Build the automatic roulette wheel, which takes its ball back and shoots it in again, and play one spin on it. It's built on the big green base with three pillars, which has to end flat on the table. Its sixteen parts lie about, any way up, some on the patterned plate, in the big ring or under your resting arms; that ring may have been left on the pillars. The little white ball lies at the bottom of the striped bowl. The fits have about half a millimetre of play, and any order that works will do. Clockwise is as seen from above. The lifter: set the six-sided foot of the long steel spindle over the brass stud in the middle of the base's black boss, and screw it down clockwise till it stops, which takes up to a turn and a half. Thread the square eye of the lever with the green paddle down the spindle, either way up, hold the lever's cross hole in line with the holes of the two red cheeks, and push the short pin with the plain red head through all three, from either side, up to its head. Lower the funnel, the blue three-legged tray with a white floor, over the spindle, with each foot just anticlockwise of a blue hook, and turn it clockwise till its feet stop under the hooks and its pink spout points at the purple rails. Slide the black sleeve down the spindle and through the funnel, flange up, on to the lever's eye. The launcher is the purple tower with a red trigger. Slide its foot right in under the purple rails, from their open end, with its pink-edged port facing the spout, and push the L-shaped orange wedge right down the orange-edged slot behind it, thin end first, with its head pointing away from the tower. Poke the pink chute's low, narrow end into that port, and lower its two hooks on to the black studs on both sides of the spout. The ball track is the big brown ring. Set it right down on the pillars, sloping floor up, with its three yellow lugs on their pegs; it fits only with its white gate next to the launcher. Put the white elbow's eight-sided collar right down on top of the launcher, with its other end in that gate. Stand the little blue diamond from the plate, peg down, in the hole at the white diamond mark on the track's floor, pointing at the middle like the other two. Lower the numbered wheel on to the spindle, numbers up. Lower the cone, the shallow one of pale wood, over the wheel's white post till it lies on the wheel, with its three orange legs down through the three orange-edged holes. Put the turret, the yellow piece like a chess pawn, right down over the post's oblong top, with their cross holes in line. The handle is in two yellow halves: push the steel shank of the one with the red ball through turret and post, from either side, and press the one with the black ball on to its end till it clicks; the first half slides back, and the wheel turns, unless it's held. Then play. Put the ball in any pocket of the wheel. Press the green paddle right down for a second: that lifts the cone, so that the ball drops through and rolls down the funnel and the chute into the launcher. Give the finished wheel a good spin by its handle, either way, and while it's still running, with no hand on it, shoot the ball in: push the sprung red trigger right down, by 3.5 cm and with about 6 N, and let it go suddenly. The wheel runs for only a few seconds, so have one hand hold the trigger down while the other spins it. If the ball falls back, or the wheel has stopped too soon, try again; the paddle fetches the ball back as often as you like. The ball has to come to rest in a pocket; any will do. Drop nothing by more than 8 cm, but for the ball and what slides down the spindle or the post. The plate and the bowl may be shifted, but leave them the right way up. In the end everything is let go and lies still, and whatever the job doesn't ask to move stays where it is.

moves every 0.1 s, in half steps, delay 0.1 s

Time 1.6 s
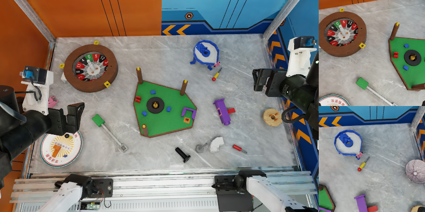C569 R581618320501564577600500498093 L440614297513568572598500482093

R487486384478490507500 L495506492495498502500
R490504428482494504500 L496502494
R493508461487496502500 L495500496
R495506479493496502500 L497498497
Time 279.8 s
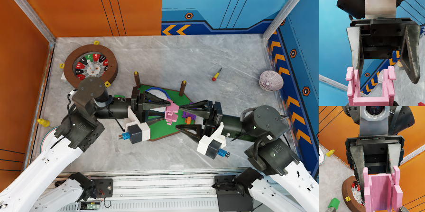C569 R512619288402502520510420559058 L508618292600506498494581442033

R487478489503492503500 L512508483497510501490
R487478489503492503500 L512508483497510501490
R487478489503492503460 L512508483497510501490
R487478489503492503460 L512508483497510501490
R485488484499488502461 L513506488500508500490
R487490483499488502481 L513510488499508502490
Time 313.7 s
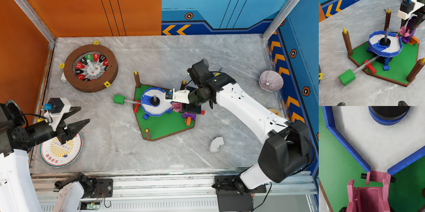C569 R522685319458591502507501600034 L442643299570544556563498423048

R489490507
R489490507
R489490507
R491490507
R494492506
R494492506
R494492506
R495492507
R495492507
R495494507
R495494507
R495494507
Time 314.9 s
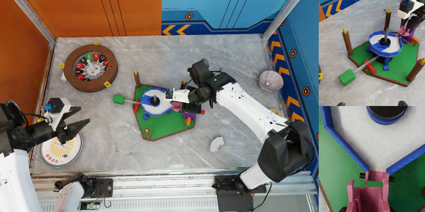C569 R522685319458591502507501600034 L442643299570544556563498423048

R496494505
R499496502
hold
R501498503
R501498503501500503500
R503498503
R504500501
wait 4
R501500496
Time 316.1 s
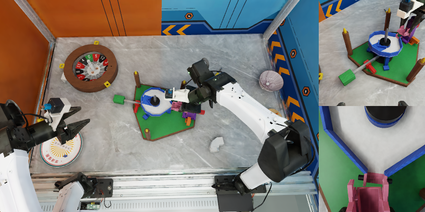C569 R522685320457590503507500600034 L442643299570544556563498423048

R500500494
R503504486
R510514474491500497500
R514524469486504493500
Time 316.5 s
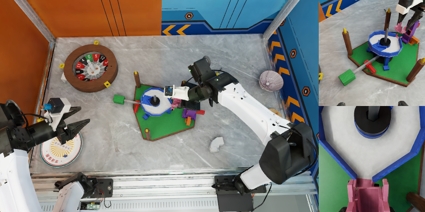C569 R520682323453588509507493600034 L442643299570544556563498423048

R514528467484508492500
R517528470482518491500
R520528473483526489500
R522530474482526485500
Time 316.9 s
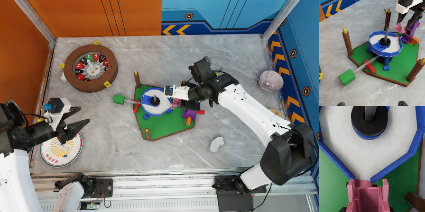C569 R520682323453588511510493599034 L442643299570544556563498423048

R522532474482522479500
R520532473482516481500
R517532470483510483500
R517530470482506485500
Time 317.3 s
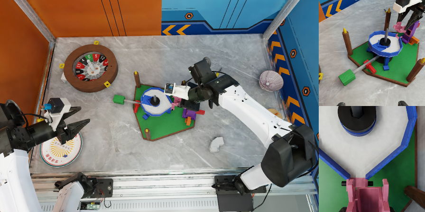C569 R521682324456589514518494598034 L442643299570544556563498423048

R517530470484506486500
R515528469484504486500
R515528471485504488500
R513524475487502489500
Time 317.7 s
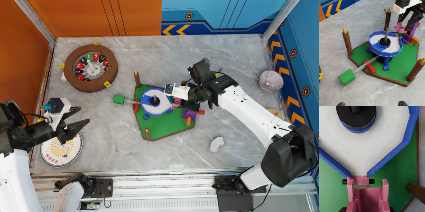C569 R521683323458590513520495598034 L442643299570544556563498423048

R511520483490502492500
R507518488491500495500
R508516490493500495500
R507516492493500495500
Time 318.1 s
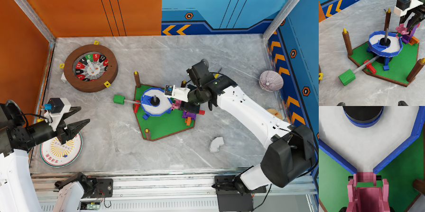C569 R522684322460591511521497598034 L442643299570544556563498423048

R508512490495500496500
R507510492495500496500
R507508492
R506506494
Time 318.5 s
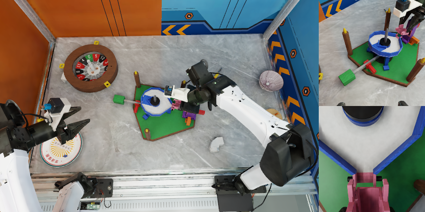C569 R522685322461591511521497598034 L442643299570544556563498423048

R506506494
R506506494
R506506494
R506506494
R505506493
R505506493
R505504493
R505504493
R505504493
R504504495
R501502492497494501500
R500500489497490503500
R493496489498480506500
R487490489497472508500
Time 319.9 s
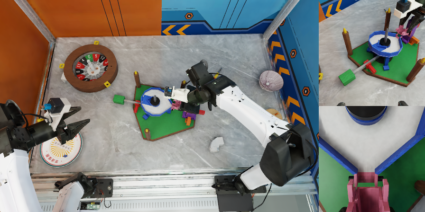C569 R522685321461591510518497598034 L442643299570544556563498423048

R488490491495476507500
R489486502501484509500
R485486505501490509500
R483486506502494511500
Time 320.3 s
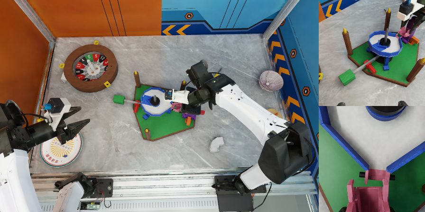C569 R523686319461592504509499600034 L442643299570544556563498423048

R485486507502496511500
R485486507501496509500
R485486507501496509500
R485486507501496509500
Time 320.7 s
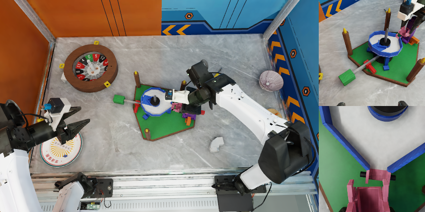C569 R523686319460592503508500600034 L442643299570544556563498423048

R485486507503498510500
R485486507504498508500
R485486507504500508500
R488488509504500506500
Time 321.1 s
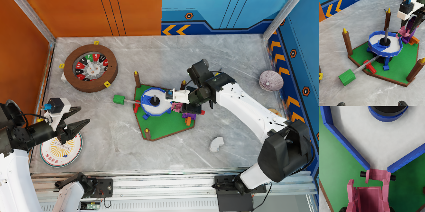C569 R523686319459591502507501600034 L442643299570544556563498423048

R488488509506500506500
R488488509506500506500
R489488507504500506500
R492488505504500506500
R492490505
R494492506
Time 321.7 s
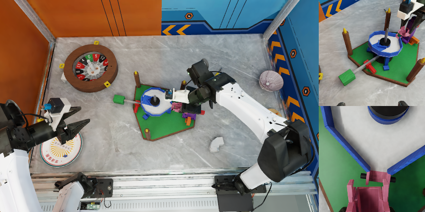C569 R522685319458591502507501600034 L442643299570544556563498423048

R498492506
R501494504
R504496508506500496500
R504496508506500496500
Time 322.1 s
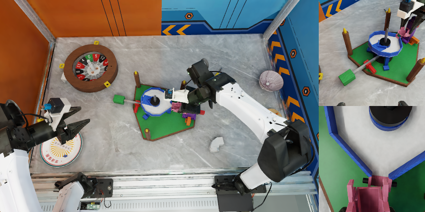C569 R521685319456590501507503600034 L442643299570544556563498423048

R505496508506500496500
R505498508506500496500
R508498507506500496500
R506498506
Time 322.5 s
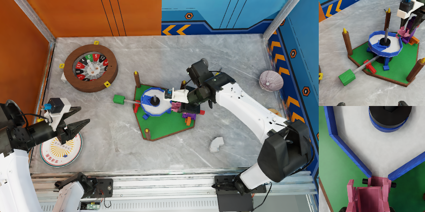C569 R521684319456590501507502600034 L442643299570544556563498423048

R504498506
R503498503
R501496503
R499496502
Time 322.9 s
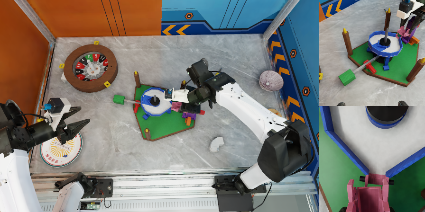C569 R521685320458591503507501600034 L442643299570544556563498423048

hold
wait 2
R502500501
R504502501
R506502500
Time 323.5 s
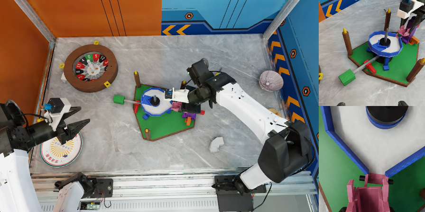C569 R521684320458590503507500600034 L442643299570544556563498423048

R508504501
R507506498
R505506498
R505508498
